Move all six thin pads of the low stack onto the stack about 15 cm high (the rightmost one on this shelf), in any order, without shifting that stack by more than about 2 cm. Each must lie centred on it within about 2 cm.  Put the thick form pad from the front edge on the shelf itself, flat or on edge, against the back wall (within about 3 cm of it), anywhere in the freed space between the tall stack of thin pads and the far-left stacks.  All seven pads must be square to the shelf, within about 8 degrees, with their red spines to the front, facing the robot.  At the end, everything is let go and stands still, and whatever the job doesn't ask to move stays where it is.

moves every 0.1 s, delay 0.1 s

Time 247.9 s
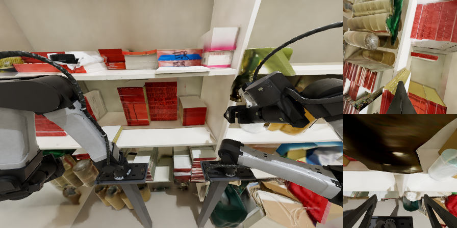C530 R569555342499555583600497503093 L366597322452539579479408533000

L494476496503499510500
L494476499503500509500
L494476500503501509500
L495477500503502508500
L496477501503502508500
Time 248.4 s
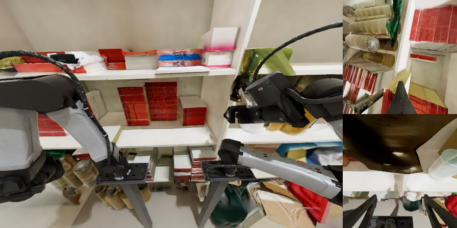C530 R569555342499555583600497503093 L366596320449537577482407532000

L496480500503502507500
L496486500502501505500
L497492499
L498496499
L498498499
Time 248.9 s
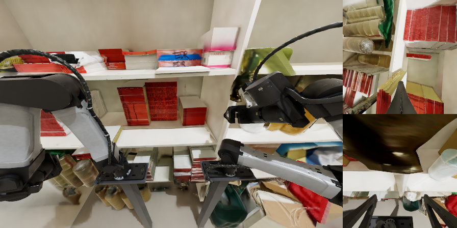C530 R569555342499555583600497503093 L365591321448532579488405530000

L498499499
hold
hold
hold
L501509506503502500540
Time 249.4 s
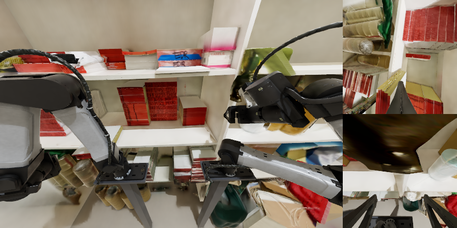C530 R569555342499555583600497503093 L365590321447531579488405529000

L503517512507503501540
L506525518510505500540
L511530523513506499540
L512523524511507501538
L512516523510507503519
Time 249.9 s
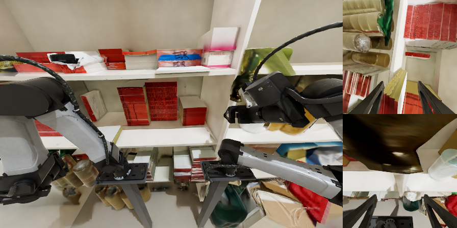C530 R569555342499555583600497503093 L367599325451523584487403519080

L514509521508508505500
L517507521507509504500
L522505521505509503500
L526504522504509502500
L530505523504510501500
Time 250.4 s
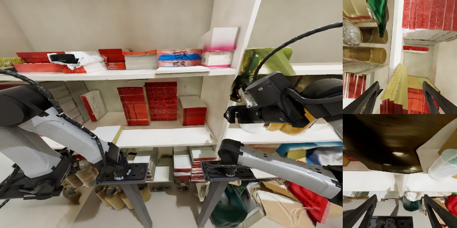C530 R569555342499555583600497503093 L371601332458515590493401513084

L531506523503510500500
L530506522503509500500
L529507519503508500500
L526506516502507499500
L518505511502505500500
